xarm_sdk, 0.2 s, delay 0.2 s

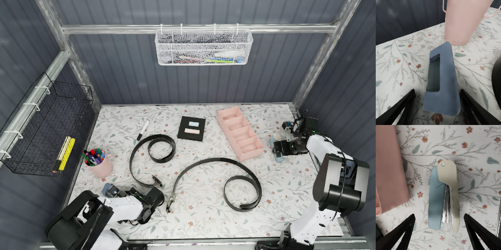R 400 -396 60, 41 8 -91, 13 -99 -3, 92. L 193 335 14, 48 69 -55, 82 -57 0, 83. Camera -111 44 898, 62 0 -78, -1 -100 -1
right.set_servo_cartesian([399.6, -395.7, 60.4, -178.4, -24.7, 6.6])
right.set_gripper_position(834)
left.set_servo_cartesian([192.6, 335.3, 13.9, 179.6, -56.7, 55.7])
left.set_gripper_position(756)

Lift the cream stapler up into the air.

right.set_servo_cartesian([419.3, -402.2, 30.6, -179.8, -27.6, 7.8])
right.set_gripper_position(846)
left.set_servo_cartesian([184.9, 316.5, 74.0, 181.1, -52.4, 48.6])
left.set_gripper_position(761)
